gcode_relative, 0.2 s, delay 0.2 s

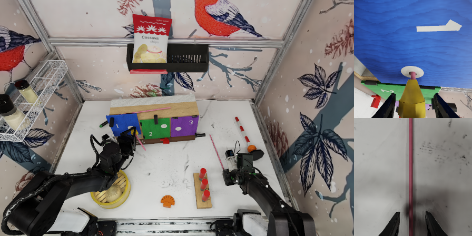R 231 -296 24, 46 10 -88, 19 -98 -1, 33. L 368 151 182, 95 -29 -13, 11 -8 99, 49. Camera -116 -31 883, 63 -2 -77, -1 -100 2

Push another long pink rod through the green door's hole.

T1 G91 G1 X1.1 Y0.1 Z1.6 A-0.4 B-0.1 C0.0 S31.9
T2 G91 G1 X-8.2 Y8.4 Z2.1 A0.0 B0.0 C0.0 S49.9
